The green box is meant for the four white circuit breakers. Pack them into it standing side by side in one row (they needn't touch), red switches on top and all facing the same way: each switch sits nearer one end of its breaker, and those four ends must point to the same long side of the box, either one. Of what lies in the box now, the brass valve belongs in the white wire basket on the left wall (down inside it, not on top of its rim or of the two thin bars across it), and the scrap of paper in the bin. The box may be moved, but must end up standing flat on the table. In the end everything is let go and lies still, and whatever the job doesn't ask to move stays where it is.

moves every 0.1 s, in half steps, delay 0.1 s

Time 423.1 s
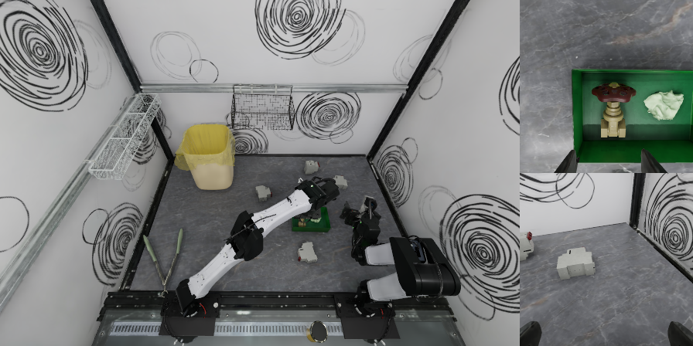C550 R606696376527524593596505471094 L545699366500595532600501498045

L501494503
L516516513506500494500
L530538524508504490500
L531554526508504490500
L528548527508504490500
L520542525507504492500
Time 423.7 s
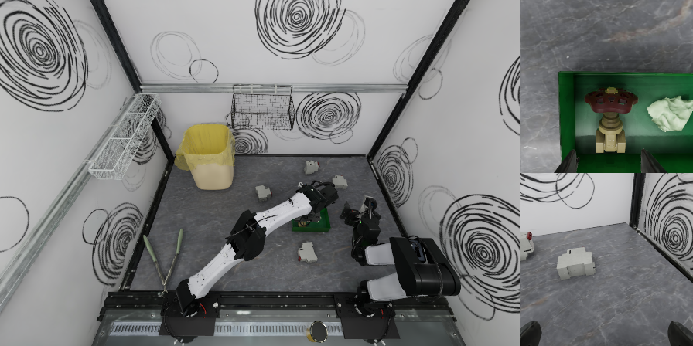C550 R606696376527524593596505471094 L547706366500595532600501498045

L513536521505504496500
L508534518504504497500
L506530515
L502530513500504500500
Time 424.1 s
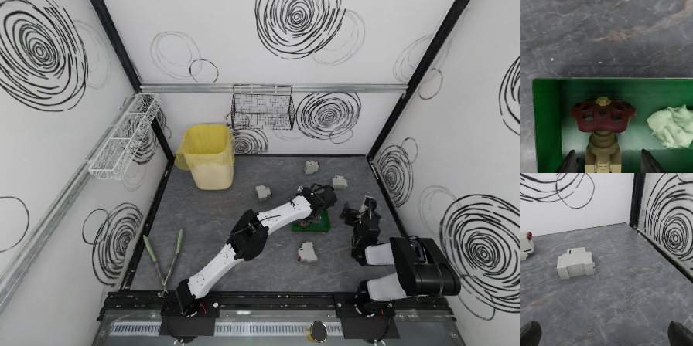C550 R606696376527524593596505471094 L548712367502594533600499497045

L502524513
L503516515
L501522514
L498528512499502502500
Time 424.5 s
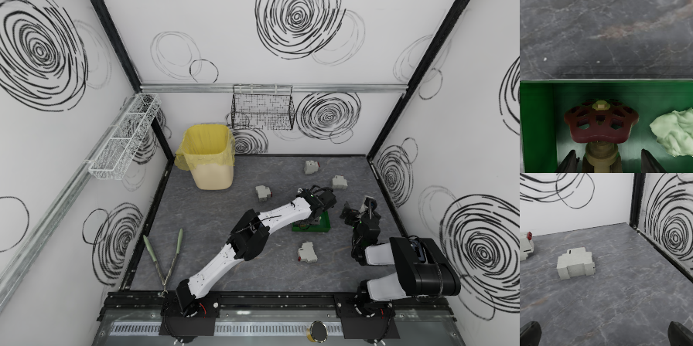C550 R606696376527524593596505471094 L548715368502594534600499496045

L497528514
L498524512
L496524511
L496522511
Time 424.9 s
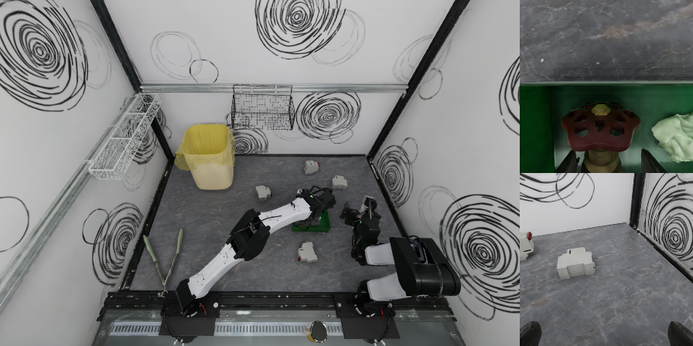C550 R606696376527524593596505471094 L548716368502594534600499497045

L497520510
L497520510
L496518511
L497516510
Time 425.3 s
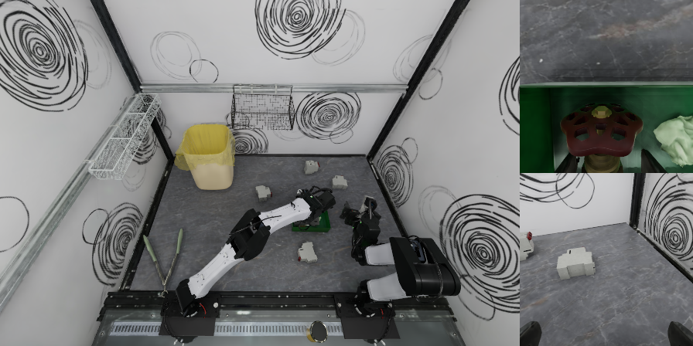C550 R606696376527524593596505471094 L548717368502594534600499496045

L499510506
hold
L505496498
L505494498
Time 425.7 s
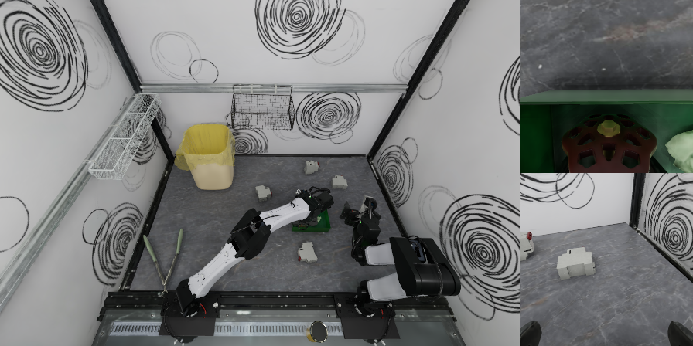C550 R606696376527524593596505471094 L547719369501594533600501496045

L504494497
L503494499
L503494499
L503494499
L503494499
L503494499
L502494501
L502494501
L502496501
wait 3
L500498500500500500460
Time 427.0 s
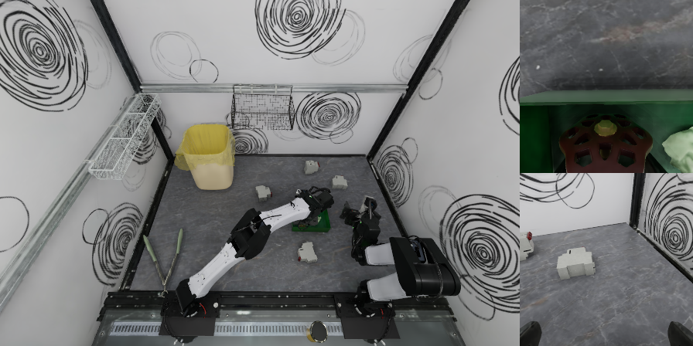C550 R606696376527524593596505471094 L548719370501594533600500496045

L500498500500500500460
L500498500500500500471
L500498500500500500470
L500498500500500500470
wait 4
L485476494498500508490
L471452486495498513490
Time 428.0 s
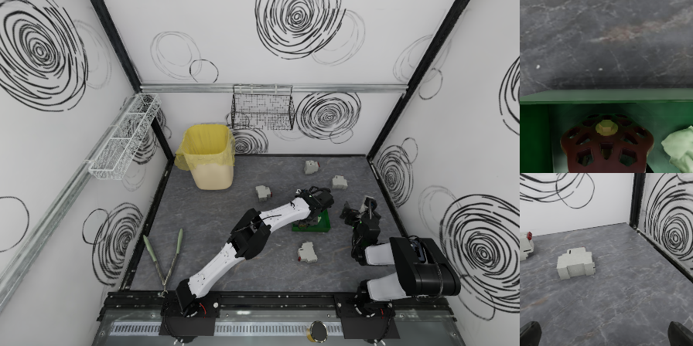C550 R606696376527524593596505471094 L547718369501594533600500496031

L478408495503496506490
L486382504513494501490
L461370508519492499490
L437360511523490499490
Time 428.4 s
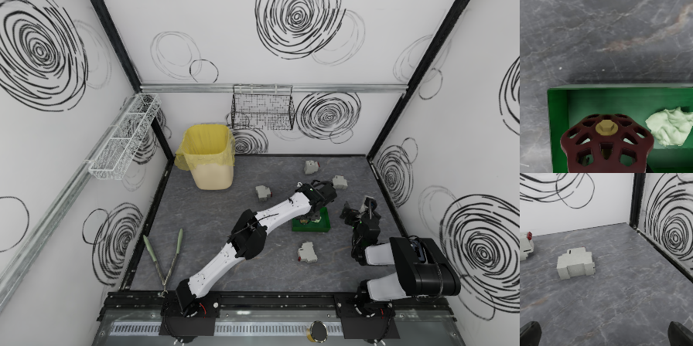C550 R606696376527524593596505471094 L547706370502594534600499496031

L404360504524488502490
L391348503526488498490
L415382512524490498490
L411392519525488496490
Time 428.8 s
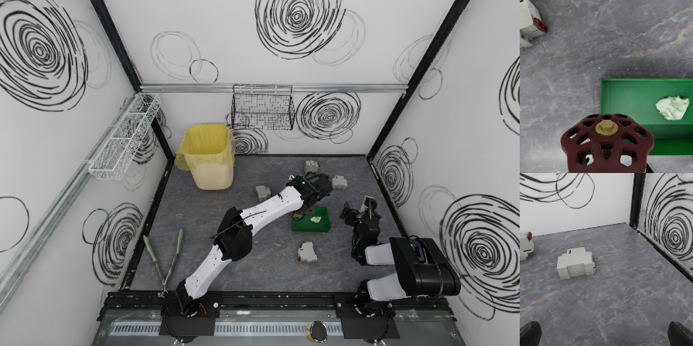C550 R606696376527524593596505471094 L536688367501592540600500499031

L403404517525490500490
L381406507523490504490
L372386511527490501490
L368374511530490499490
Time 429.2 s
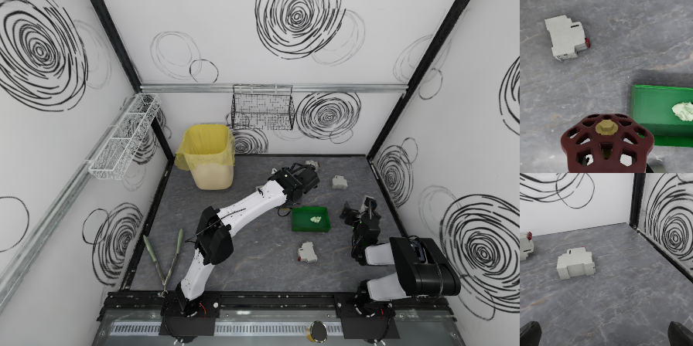C550 R606696376527524593596505471094 L522676367499589545600500504031

L366380510532492500490
L366396506529492502490
L371406506528492504490
L377412507526492503490
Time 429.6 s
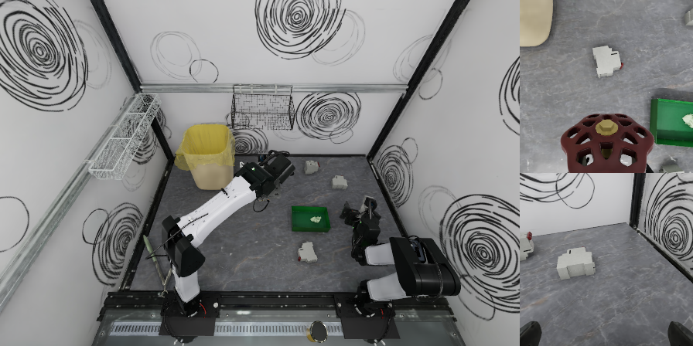C550 R606696376527524593596505471094 L502658367499584555600496508031

L378418505525492505490
L379420504523492504490
L378420501523494504490
L381422500522494505490
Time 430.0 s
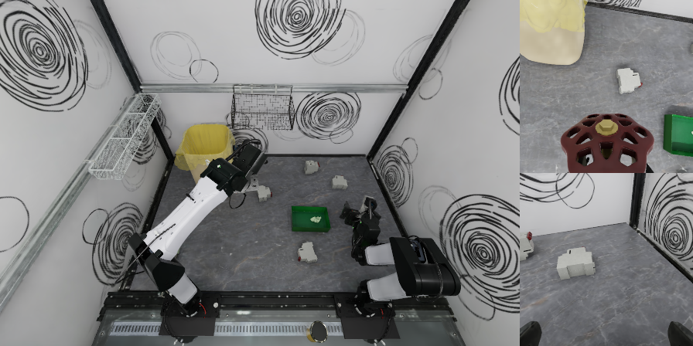C550 R606696376527524593596505471094 L483645368497578563599493513031

L385426498520496504490
L392428497520498502490
L396426497521502500490
L400418499523502499490
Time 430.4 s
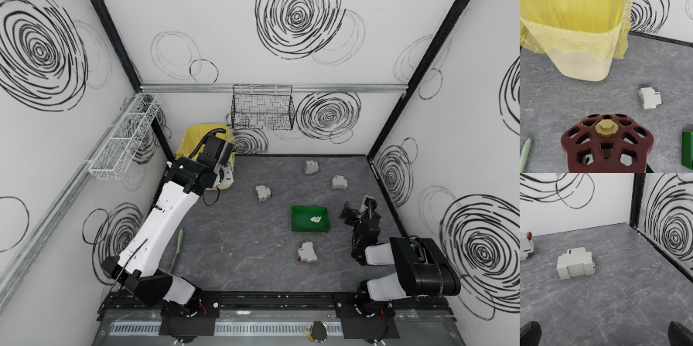C550 R606696376527524593596505471094 L463635368492573568598493519031

L402410498526504498490
L406408500529506498490
L408410501528506499490
L419418501526508498490
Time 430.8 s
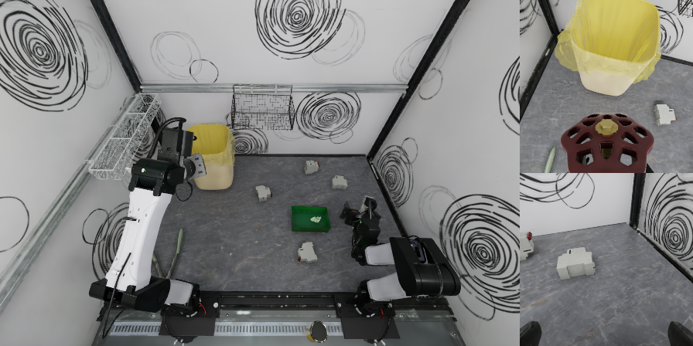C550 R606696376527524593596505471094 L444625367489568573597490524031

L434422504525510500490
L447434509523512499490
L447440514522512501490
L442444518522510501490
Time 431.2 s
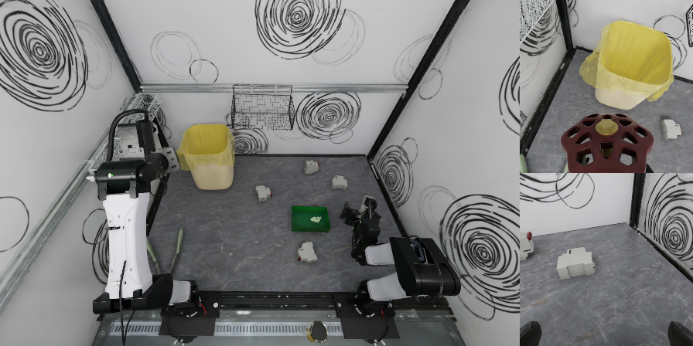C550 R606696376527524593596505471094 L429615365488562578596487526031

L441444520522508501490
L438442521523508504490
L438440521525508505490
L438444521525508505490
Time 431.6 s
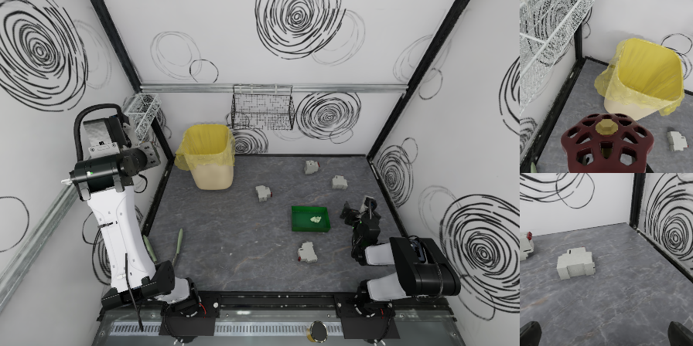C550 R606696376527524593596505471094 L416610365485558580594484529031

L433448522527508506490
L432452524526508507490
L431452526527506508490
L429458534528506511490
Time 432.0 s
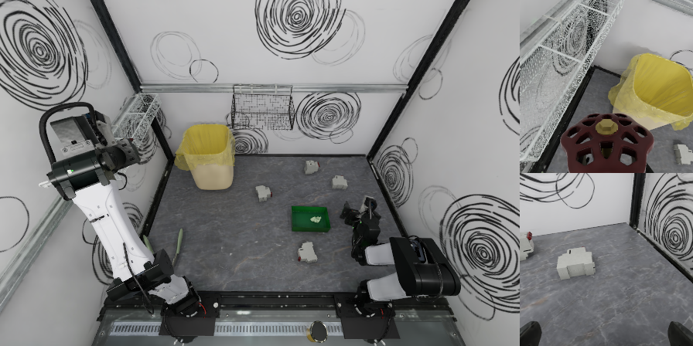C550 R606696376527524593596505471094 L403608365483555582593481532031

L428462538527506513490
L431466542527506513490
L445470541523508513490
L453470540520508513490
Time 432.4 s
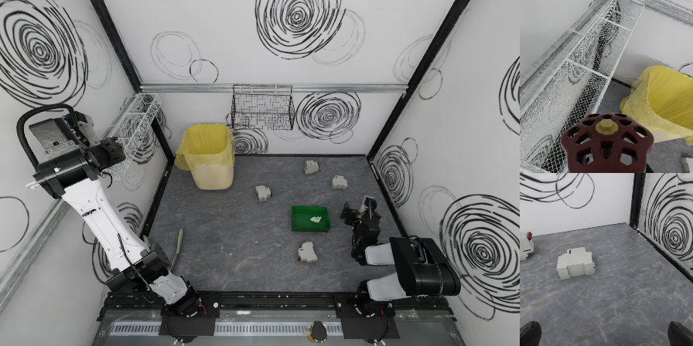C550 R606696376527524593596505471094 L392608367481552583592478534031

L461470538520508513490
L463464534519508515490
L467458530521508516490
L471456527521508516490
